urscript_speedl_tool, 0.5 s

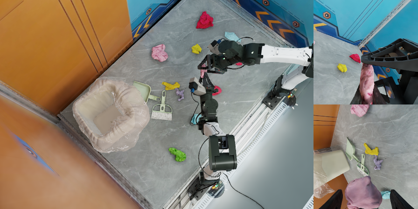R 236 1222 505, -70 71 -5, 71 70 5, 71. L 232 1223 472, -4 -2 100, 71 -71 2, 14. Camera 1410, 1 97 26, 100 -1 0

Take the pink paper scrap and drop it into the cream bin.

speedl(in_tool([0.092, 0.002, -0.089, 0.00, 0.00, 0.00]), a=5) # right
rq_move(57) # right
speedl(in_tool([0.037, -0.001, -0.012, 0.03, -0.02, 0.01]), a=5) # left
rq_move(228) # left
